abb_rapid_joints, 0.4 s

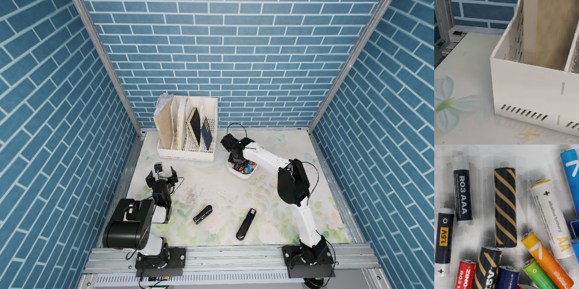R joints 37 131 113 -60 21 58, 431 -58 82, 37 -18 -91, -40 -91 2, 23. L joints -3 87 11 65 -18 -1, 356 341 126, 95 27 -18, 27 -96 -3, 91. Camera -111 85 895, 64 -2 -77, -2 -100 1
T_ROB_R: MoveAbsJ [36.7,131.5,113.4,-60.3,21.2,58.3], vmax, fine, tool0;
T_ROB_R: g_MoveTo 22.5;
T_ROB_L: MoveAbsJ [-2.8,86.8,11.1,65.2,-18.1,-1.4], vmax, fine, tool0;
T_ROB_L: g_MoveTo 90.8;

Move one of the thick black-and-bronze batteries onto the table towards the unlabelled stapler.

T_ROB_R: MoveAbsJ [35.6,132.9,113.8,-58.0,21.3,56.0], vmax, fine, tool0;
T_ROB_R: g_MoveTo 22.0;
